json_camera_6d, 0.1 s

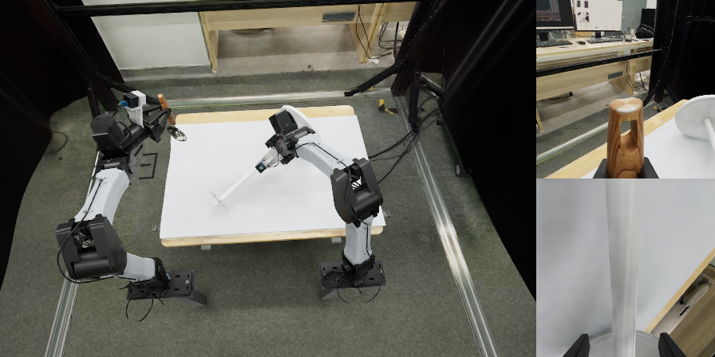R 30 -102 1052, -23 3 97, -65 -75 -13, 51. L -309 -205 868, 56 -71 43, 83 47 -31, 23. Camera 997, -2 -47 -88
{"right": {"position": [0.030, -0.102, 1.052], "rotation": [-0.727, 0.659, -0.195, -0.647, -0.752, -0.128], "gripper": 0.051}, "left": {"position": [-0.309, -0.205, 0.868], "rotation": [-0.013, -0.526, -0.850, 0.825, 0.475, -0.306], "gripper": 0.023}}

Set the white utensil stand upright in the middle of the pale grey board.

{"right": {"position": [0.027, -0.101, 1.069], "rotation": [-0.729, 0.658, -0.188, -0.644, -0.753, -0.136], "gripper": 0.050}, "left": {"position": [-0.309, -0.207, 0.863], "rotation": [-0.010, -0.511, -0.859, 0.826, 0.480, -0.295], "gripper": 0.000}}
